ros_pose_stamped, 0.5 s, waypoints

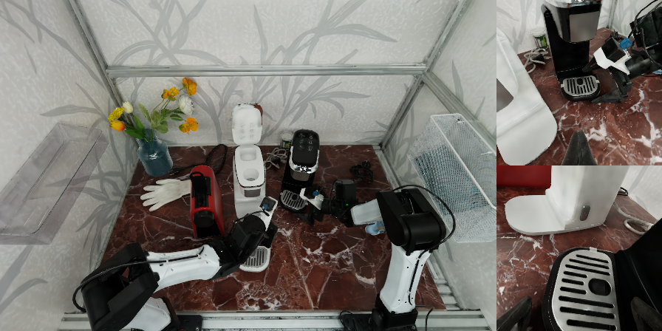R 407 -131 32, 43 79 -44, 90 -36 23, 95. L 283 -2 149, 76 -52 -39, -57 -82 -1, 0. Camera -108 63 861, 65 1 -76, 0 -100 -1
right_pose: {position: {x: 0.4066, y: -0.1312, z: 0.0322}, orientation: {x: -0.667, y: -0.525, z: -0.486, w: 0.210}}
right_gripper: {position: 0.0954}
left_pose: {position: {x: 0.2829, y: -0.0022, z: 0.1493}, orientation: {x: 0.796, y: -0.251, z: 0.528, w: 0.158}}
left_gripper: {position: 0.0000}

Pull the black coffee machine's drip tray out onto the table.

right_pose: {position: {x: 0.4148, y: -0.1310, z: 0.0213}, orientation: {x: -0.694, y: -0.484, z: -0.477, w: 0.236}}
right_gripper: {position: 0.0963}
left_pose: {position: {x: 0.2830, y: -0.0022, z: 0.1494}, orientation: {x: 0.796, y: -0.250, z: 0.529, w: 0.158}}
